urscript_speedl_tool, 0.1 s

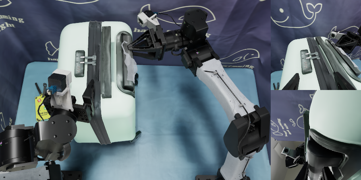R -10 664 416, -97 -1 -25, -2 100 4, 25. L -139 605 282, 21 21 95, 98 -6 -21, 60. Camera 1061, 0 92 40, 100 0 0

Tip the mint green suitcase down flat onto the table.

speedl(in_tool([0.005, 0.000, 0.023, 0.00, 0.00, 0.00]), a=5) # right
rq_move(255) # right
speedl(in_tool([-0.010, 0.044, -0.008, -0.07, 0.05, 0.07]), a=5) # left
rq_move(95) # left
